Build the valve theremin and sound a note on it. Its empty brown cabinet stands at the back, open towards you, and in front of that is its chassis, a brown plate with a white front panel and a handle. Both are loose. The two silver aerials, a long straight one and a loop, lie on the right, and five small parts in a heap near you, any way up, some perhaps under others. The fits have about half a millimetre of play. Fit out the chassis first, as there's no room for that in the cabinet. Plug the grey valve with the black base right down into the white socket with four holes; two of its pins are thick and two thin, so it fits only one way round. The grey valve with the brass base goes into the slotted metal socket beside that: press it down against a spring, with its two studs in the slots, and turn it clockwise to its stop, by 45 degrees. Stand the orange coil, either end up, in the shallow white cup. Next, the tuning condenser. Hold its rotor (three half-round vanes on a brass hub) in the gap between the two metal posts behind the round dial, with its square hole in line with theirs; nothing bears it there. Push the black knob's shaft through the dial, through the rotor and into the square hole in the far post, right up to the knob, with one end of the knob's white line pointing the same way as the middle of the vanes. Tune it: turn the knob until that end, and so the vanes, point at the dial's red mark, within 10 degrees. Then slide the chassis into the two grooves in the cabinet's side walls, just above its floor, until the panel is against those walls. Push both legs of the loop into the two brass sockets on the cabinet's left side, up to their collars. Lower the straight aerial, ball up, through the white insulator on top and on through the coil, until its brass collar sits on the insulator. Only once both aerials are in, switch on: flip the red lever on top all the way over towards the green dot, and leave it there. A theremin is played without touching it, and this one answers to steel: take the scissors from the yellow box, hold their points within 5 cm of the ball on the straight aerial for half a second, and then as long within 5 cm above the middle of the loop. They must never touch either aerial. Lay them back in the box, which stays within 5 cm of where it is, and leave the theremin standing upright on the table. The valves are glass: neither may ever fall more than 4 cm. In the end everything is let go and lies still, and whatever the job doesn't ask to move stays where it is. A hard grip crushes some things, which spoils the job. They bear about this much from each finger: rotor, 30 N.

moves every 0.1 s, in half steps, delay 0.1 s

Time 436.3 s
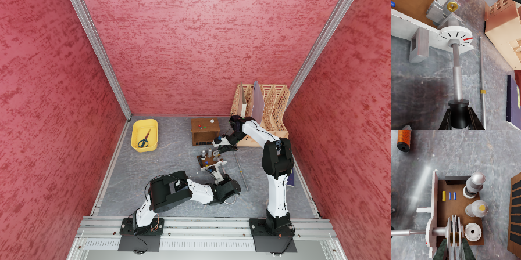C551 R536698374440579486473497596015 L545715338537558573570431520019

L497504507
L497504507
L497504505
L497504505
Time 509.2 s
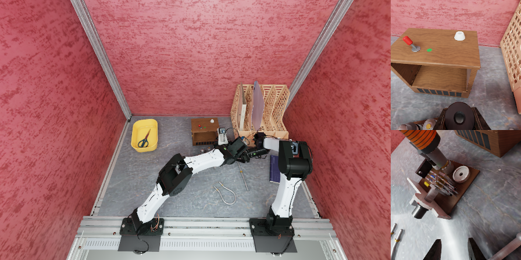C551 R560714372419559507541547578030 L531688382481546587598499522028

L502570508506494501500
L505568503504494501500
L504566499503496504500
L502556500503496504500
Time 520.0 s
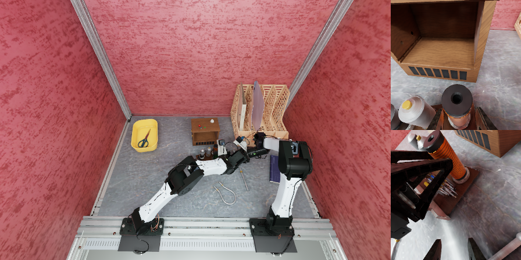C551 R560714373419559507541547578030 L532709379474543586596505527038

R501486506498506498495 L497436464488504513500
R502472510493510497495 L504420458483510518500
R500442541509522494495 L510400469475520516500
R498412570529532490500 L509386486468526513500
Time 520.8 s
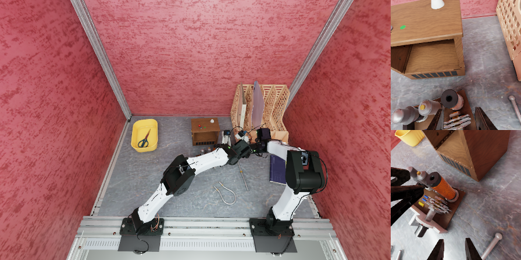C551 R559701376429562533562533571024 L535690379488564576599512505038

R482474473543594481500 L451402588467584497494
R482464473550594484500 L451398590478592490494
R475448479558588492500 L447380591501592485488
R473442479559582498500 L451354596524588477488
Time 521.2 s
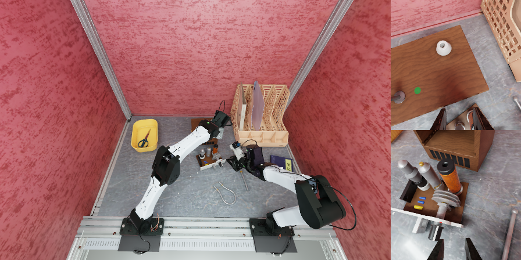C551 R551703361454565561585513551024 L524680398513578561596505473030

R453438481558564512500 L449368586538576478488
R434436479555548521500 L451380580549564480494
R447486480540532516500 L453434547540550488500
R465540481522524508500 L451488520527538494500
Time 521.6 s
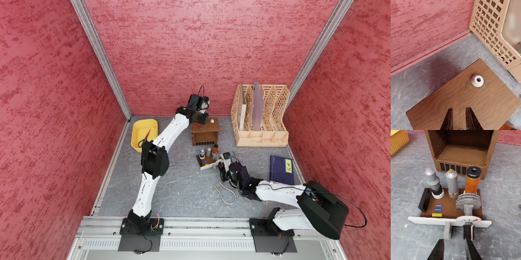C551 R536700351466551579592502538024 L509671415539571559585498447017

R504570489510520498500 L463512500516528499500
R522566496505518495500 L474510495512518500500
R517522505509514502500 L492474500516512499500
R508490509512512508500 L500446502520510496500
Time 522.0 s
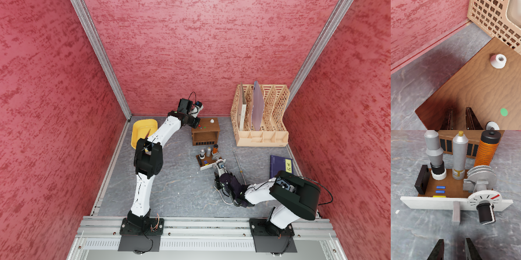C551 R535715347474554580594494534024 L501682415545572553579497438017

R504476509513510512500 L501434506522506496500
R504478509512508510500 L499438504520504496500
R506480507510508508500 L497442505518504498500
R505482505509508506500 L497444505516502499500
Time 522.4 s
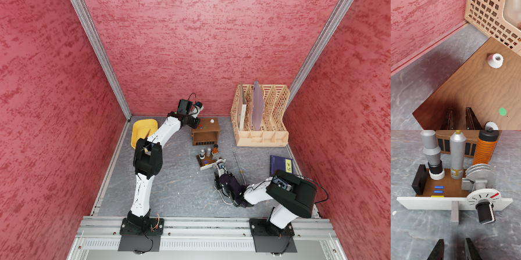C551 R535715347475552581595495532024 L502681415546571553577497436017

R505486505507506505500 L497450505514502497500
R503488504507504505500 L497464505510500498500
R503492504505502503500 L497482505506500499500
R500494502 L499498504
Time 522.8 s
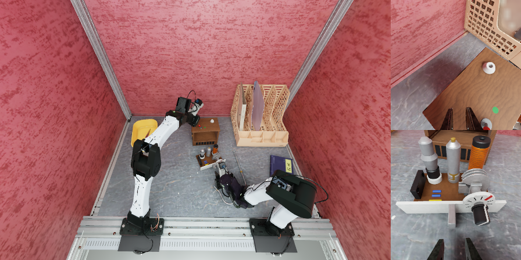C551 R536713347476549584595496530024 L502674415548567557576501435017

L500506502
L500506502
L500506502
L500506502
L500506502
L500506500
L500506502
L500506500
L500506500
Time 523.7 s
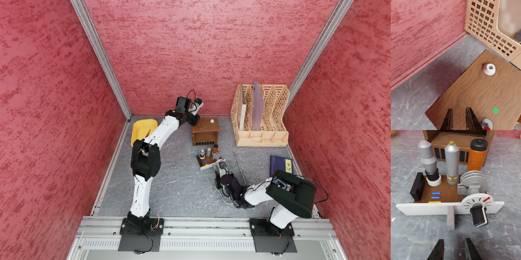C551 R536713348476548584596496529024 L502673416548566558576501435017

L500508500
L500508500
R489496506501496504500 L500508500
R481494514504494507500 L500508500
R475504528504496507500 L500508500
R473514538 L500508500
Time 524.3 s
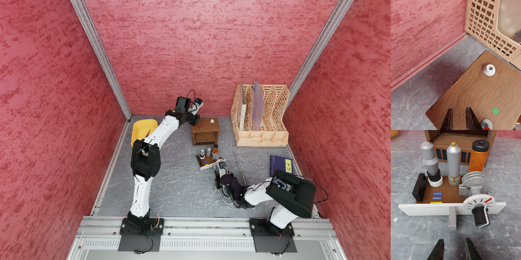C551 R535713348475548584595497530024 L502673416548566558576501435017

R479526545500500502500 L500508500
R483526546500500500500 L500508500
R485520538 L500508500
R488516531 L500506500
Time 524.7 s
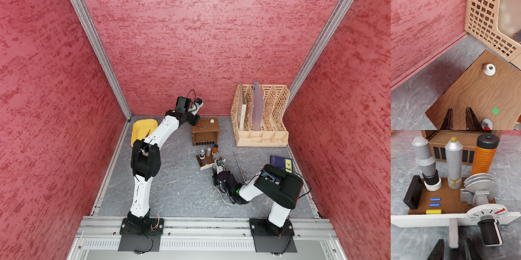C551 R533717354476548584596497529024 L502673416548566558576501435017

R490512522500498500500
R492510518
R493508514
R496510509
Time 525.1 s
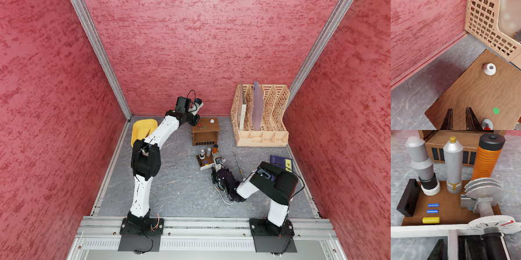C551 R532718357476548584596498529024 L502674416548566558576501435017

R499510506500498500476
R497508507500498500477
R499510506500500500492
R499510506500500498491
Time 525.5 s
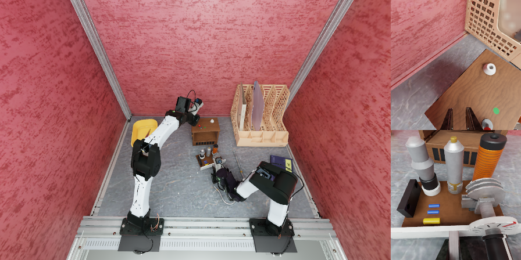C551 R531718357475548584596498529010 L502674416548566558576501435017

R499508504500500498491
R501508504
R502508502
R502508500
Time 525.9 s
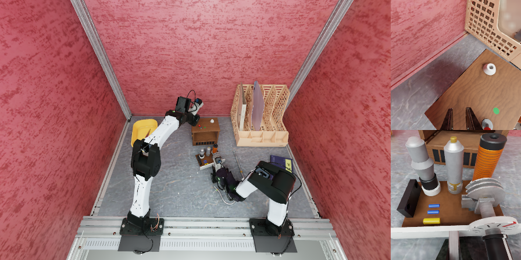C551 R531718358475547585596498529010 L502674416548566558576501435017

R504508499
R504508497
R504508497
R504508497
R504508497
R504508497
R504508497
R504506497
R504506497
R504506497
R509510496495502495491 L511510485496520503500
R513512495492504493491 L524518468493542504500
R515510495492506491491 L527508492500546502500
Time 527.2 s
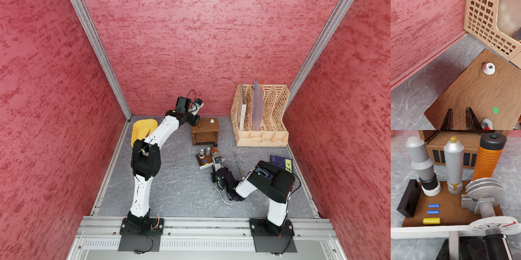C551 R531718358475547585596498529010 L502675415549567555574501433017

R519508492492510489491 L525490523510544498500
R521504492492514489491 L518488535513532495500
R523498491492518489491 L510500531513522493500
R521488494494524489491 L508522507504514497500
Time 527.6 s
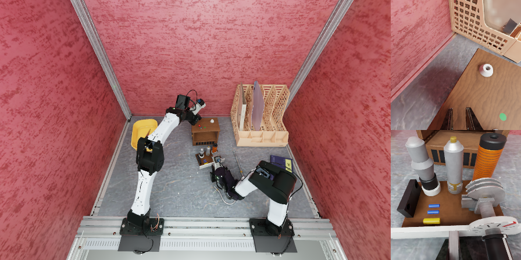C551 R530718358477549584596499527010 L504677420558566548562503421017

R520480496496526491491 L507534496500510498500
R518476496498530490491 L508536490498508498500
R515470501502532491491 L506536491498506498500
R511462504505532493491 L507520492
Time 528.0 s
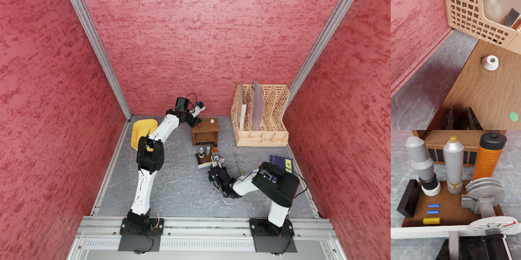C551 R528716358484553583598498520010 L504683420560566545559502419017

R509456506507532494491 L504524489
R504448509509530496491 L501524485493502504500
R499442513512530500491 L497524484491500506500
R493436518515528503491 L497524484491500506500
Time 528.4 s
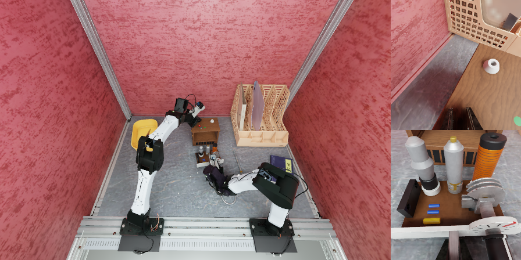C551 R526714358494556583599494511010 L505683421563563547558503418017

R486432523518524507491 L497524484491500506500
R483430528520522510491 L497524484491500506500
R478426533523520514491 L497524484491500506500
R477426535524518515491 L495524485491500506500
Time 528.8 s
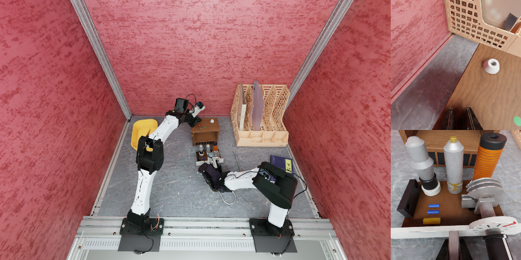C551 R525713359501558581599490505010 L505683421563563547558503418017

R477426537526516517491 L497524484491500506500
R481428539526514519491 L497522484489500506500
R483430538528512519491 L497520486491500504500
R485430538528512519491 L497520486491500504500
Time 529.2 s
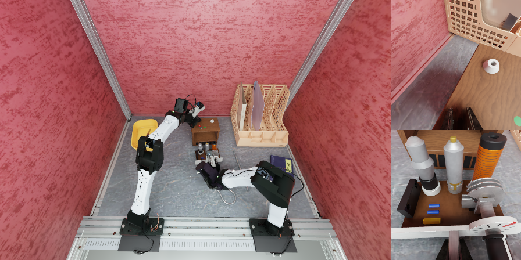C551 R524712360503559581599489504010 L505683421563562547558503418017

R486428540528512519491 L497520486491500504500
R486428540526512519491 L497520486491500504500
R487428537526512519491 L498520488491500504500
R485428536526512519491 L498520488491500504500
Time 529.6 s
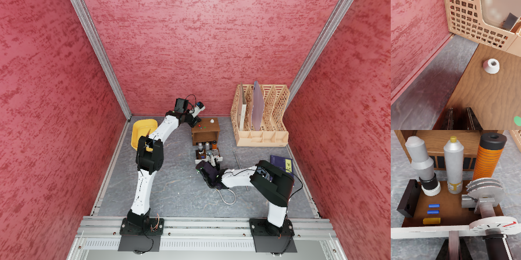C551 R524712361504558581599489503010 L505683421562562547558504418017

R484430532526512519491 L498520488491500504500
R482430530526510519491 L498520488491500504500
R484430530526510519491 L498518488490500502500
R484430530526510519491 L498520488490500502500
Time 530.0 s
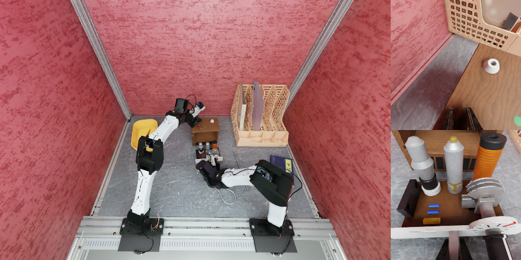C551 R524712362504558581599489503010 L505683421562563547558504418017

R483430528526510519491 L498520488490500502500
R483432528526510517491 L498520488490500502500
R485438526524508517491 L498520488490500502500
R488448519520506516491 L498520488490500502500
R490460510513504514491 L498520488490500502500
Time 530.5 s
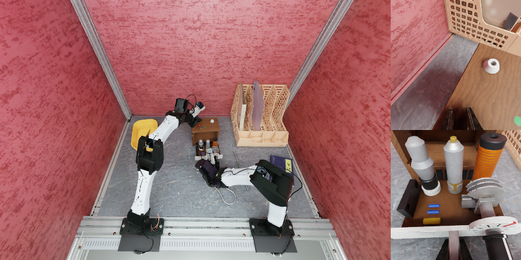C551 R523708364506553585600491499010 L505683421562563547558504418017

R491470506508502511491 L498520488490500502500
R492482502506500507491 L498520488490500502500
R494494499 L498520488490500502500
R496502499 L498520488490500502500
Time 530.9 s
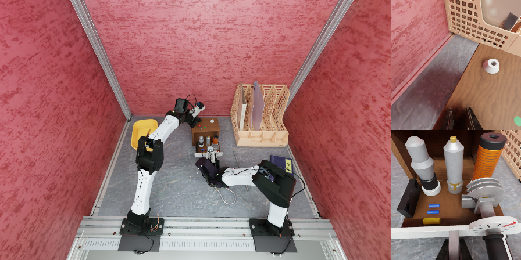C551 R522704366505548587600496496010 L505683421562563547558504418017

R499506496 L498518488490500502500
R499506496 L498520488490500502500
R499506496 L498520488490500502500
R502506498 L498518488490500502500
R502506498 L498520488490500502500
R502506498 L498520488490500502500
R499506496 L498520488490500502500
R500506498 L498520488490500502500
R500506498 L498520488490500502500
R500504498 L498520488490500502500
R498504498 L498520488490500502500
R496504503498498500491 L498520488490500502500
R495502505 L498520488490500502500
R493502508 L498520488490500502500
R492502512 L498520488490500502500
R491502514 L498520488490500502500
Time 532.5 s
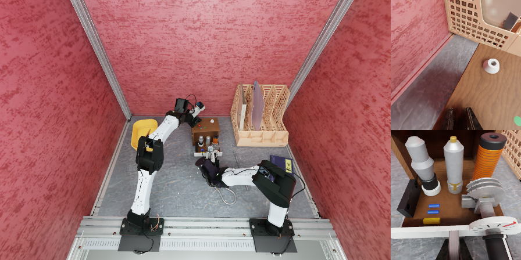C551 R522704366504548588600497497010 L505683421562563547558504418017

R491502516 L498520488490500502500
R487502517 L498520488490500502500
R484504513 L498520488490500502500
R482506510 L498520488490500502500
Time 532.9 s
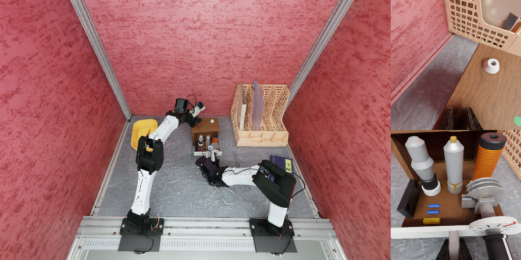C551 R521703367504548588600499497010 L505683421562563547558504418017

R481512508 L498520488490500502500
R485516505 L498520488490500502500
R489522504495498495491 L498520488490500502500
R489522504 L498520488490500502500
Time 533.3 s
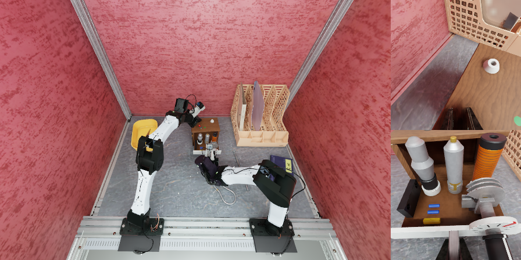C551 R520701368503547588600500497010 L505683421562563547558504418017

R489522504 L498520488490500502500
R489522504 L498520488490500502500
R489522506 L498520488490500502500
R489520504 L498520488490500502500
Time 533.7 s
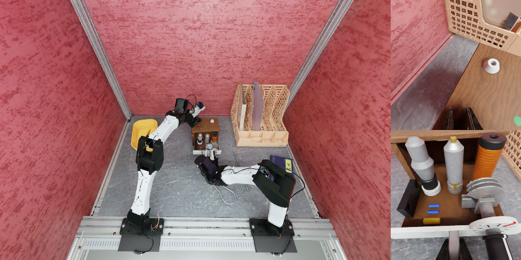C551 R520702368504547588600499496010 L505683421562563547558504418017

R490516502 L498518488490500502500
R493508497 L498518488490500502500
R496504499 L498518490490500502500
R496504499 L498520490490500502500
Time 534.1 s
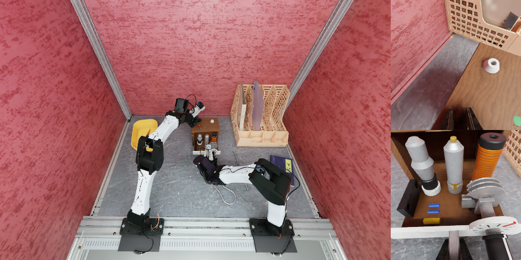C551 R520704369505548587600498495010 L505683421562563547558504419017

R496504499 L498518490490500502500
R496506499 L498518490490500502500
R496506499 L498518490490500502500
R496508499 L498518490490500502500
R495508497 L498518490490500502500
R495506497 L498518490490500502500
R500504498 L498518490490502502500
R500506498 L498518490490500502500
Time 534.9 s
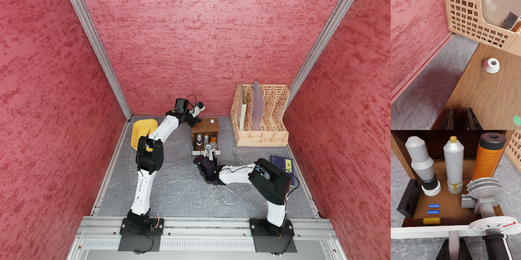C551 R519705369504549587600498496010 L505683421562563547558504419017

R500506498 L500518490492500502500
R500506498 L500518492492500502500
R500506498 L500518492492500502500
R500506498 L498518492492500502500
R499506496 L500518492492500502500
R499504496 L500518492492500502500
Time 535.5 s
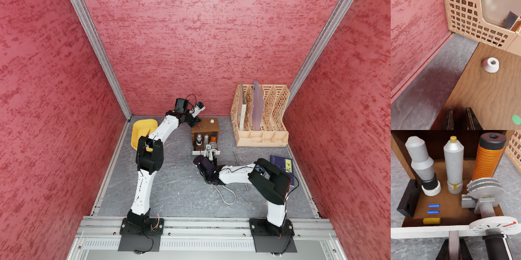C551 R519705369504549587600498496010 L505683421562563547558504418017

R499504496 L500518492492500502500
R499504496 L498518492492500502500
R499504496 L498518492492500502500
R499504496 L500518492492500502500
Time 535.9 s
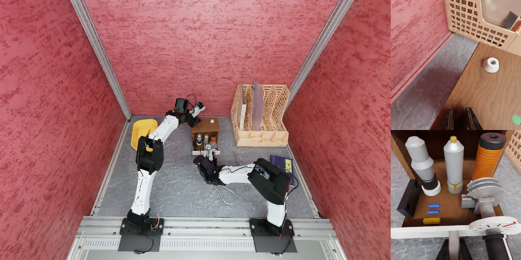C551 R519705369504548587600498496010 L505683421562563547558504418017

R499502496 L500518492492500502500
R501502496 L498518492492500502500
R501502496 L500518492492500502500
R502502498 L500518492492500502500
R500502498 L498518492492500502500
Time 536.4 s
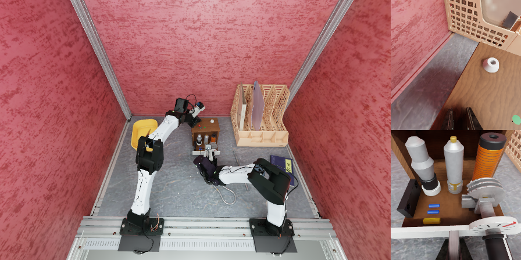C551 R519705369504548588600499496010 L505683421562563547558504418017

L498518492492500502500
R499502496 L500518492492500502500
R499502496 L498518492492500502500
R496500499500496500491 L498518492492500502500
R492500500 L498518492492500502500
R490498500500492500491 L500518492492500502500
R488496502500488500491 L500518492492500502500
R495498505498488500491 L500518492492500502500
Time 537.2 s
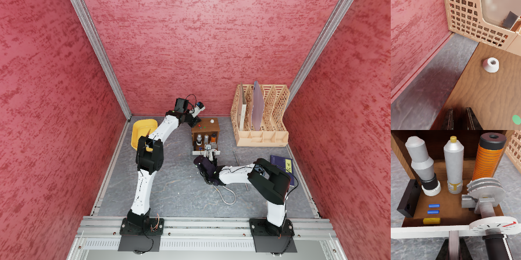C551 R519705369504548588600498497010 L505683421562563547558504418017

R499500506498488500491 L500518492492500502500
R502500508496488503491 L500518492492500502500
R504500511496490503491 L500518492492500502500
R504500511494492501491 L500518492492500502500
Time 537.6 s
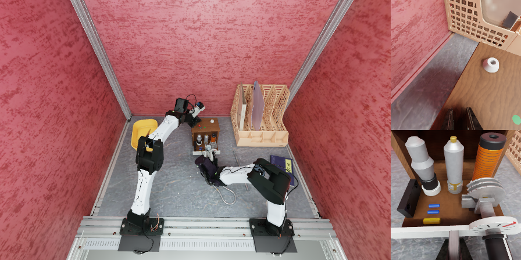C551 R520705369502546589600497499010 L505683421562563547558504418017

R500498508494492501491 L498518492492500502500
R500498508494492501491 L498518492492500502500
R500498508494492501491 L500518492492500502500
R500498508494492501491 L500518492492500502500
R500498508494492501491 L500518492492500502500
R500498508494492501491 L500518492492500502500
R500498508494492501491 L500518492492500502500
R500498508494492501491 L500518492492500502500
R500498508494492501491 L500518492492500502500
R500498508494492501491 L500518492492500502500
R500498508494492501491 L500518492492500502500
R500498508494492501491 L498518492492500502500
R500498508494492501491 L500518492492500502500
R500498508494492501491 L500518492492500502500
R499498506494492501491 L500518492492500502500
R499498506494492501491 L498518492492500502500
R499498506494494501491 L498518492492500502500
R499500506494494501491 L500518492492500502500
R501500506494494501491 L500518492492500502500
R499500506494494501491 L498518492492500502500
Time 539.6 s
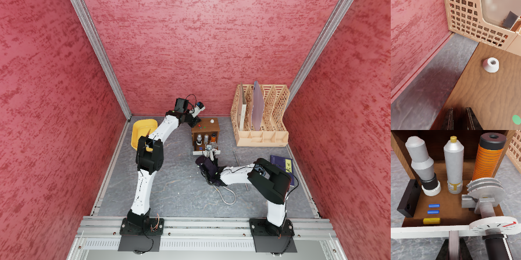C551 R520705370502546589600498499010 L505683421562563547558504418017

R499500506494494501491 L498518492492500502500
R499500504494496501491 L500518492492500502500
R500500502494496501491 L500518492492500502500
R500500500494496501491 L500518492492500502500
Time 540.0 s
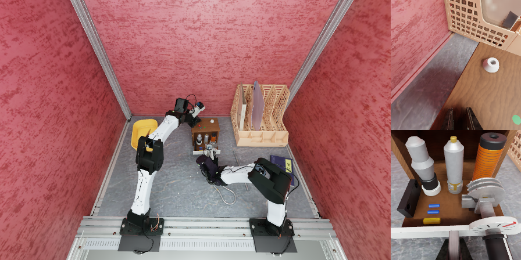C551 R520705370501547588600499500010 L505683421562563547558504418017

R498500500494496501491 L500518492492502502500
R496500499495496503491 L500518492492500502500
R494500499 L500518492492500502500
R492500502496496503491 L500518492492500502500
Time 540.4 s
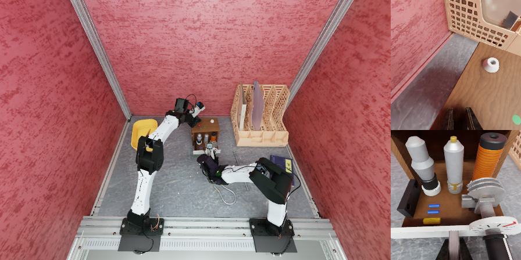C551 R521705371500548588600498501010 L505683421562563547558504418017

R495500505 L500518492492502502500
R497502507498496500491 L500518492492500502500
R497502507 L500518492492500502500
R499502506 L500518492492500502500
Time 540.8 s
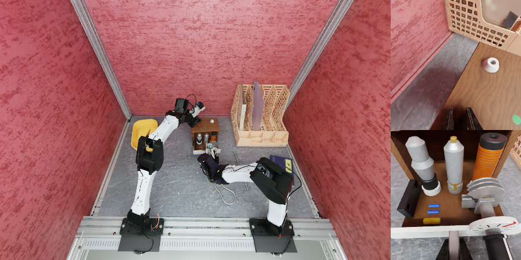C551 R521705371499549587600498502010 L505683421562563547558504418017

R499502504 L500518492492500502500
R499502504 L500518492492500502500
R498504502 L498518492492500502500
R498504502 L500518492492500502500
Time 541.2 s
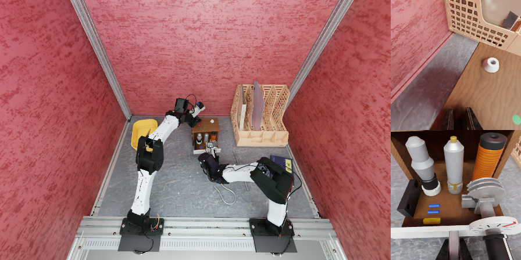C551 R521705372498549587600498503010 L505683421562563547558504418017

R498504500 L500518492492500502500
R498504500 L500518492492500502500
L500518492492500502500
L500518492492500502500
L500518492492500502500
L500518492492502502500
L500518492492502502500
L500518492492500502500
L500518492492500502500
R498502500 L498518492492500502500
R500502502 L500518492492500502500
R499502504 L500518492492500502500
R497502505 L498518492492500502500
R496504511500500500491 L498518492492500502500
R495504517 L500518492492500502500
R495504526 L500518492492500502500
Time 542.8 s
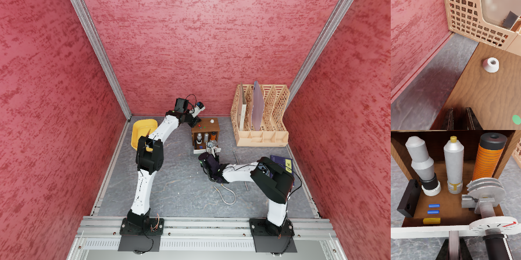C551 R521705373498549587600498504010 L505683421562563547558504418017

R496504529502502500491 L500518492492500502500
R497504523 L500518492492502502500
R498504519 L500518492492502502500
R500502510502504500514 L500518492492502502500
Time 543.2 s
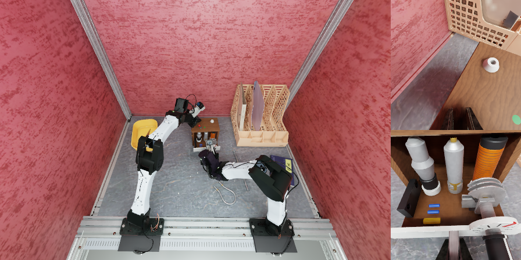C551 R521705376497549587600499504010 L504683421561564547558504419017

R500504508502504500509 L500518492492500502500
R501502506502504500507 L500518492492500500500
R511504504501508496500 L500518492492502500500
R511504504501508496500 L500518492492502502500
